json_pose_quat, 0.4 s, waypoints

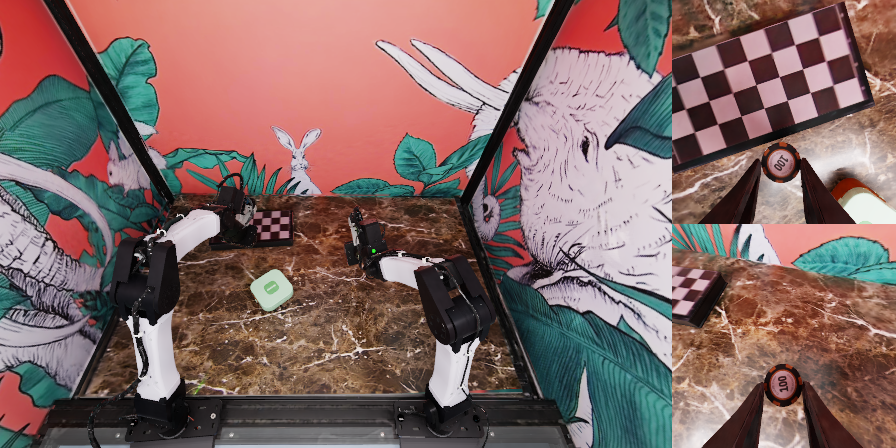R 459 -124 76, 70 23 -68, 30 -95 -2, 38. L 484 213 70, 38 -11 -92, -24 -97 2, 39. Camera -105 -49 869, 64 -2 -77, -1 -100 2
{"right": {"position": [0.459, -0.124, 0.076], "rotation": [0.069, -0.907, -0.135, -0.394], "gripper": 0.038}, "left": {"position": [0.484, 0.213, 0.070], "rotation": [0.032, 0.972, -0.117, 0.199], "gripper": 0.039}}

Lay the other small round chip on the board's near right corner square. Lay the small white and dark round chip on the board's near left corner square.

{"right": {"position": [0.492, -0.019, 0.083], "rotation": [0.091, -0.896, -0.208, -0.380], "gripper": 0.034}, "left": {"position": [0.509, 0.311, 0.092], "rotation": [0.000, 0.969, 0.006, 0.248], "gripper": 0.035}}
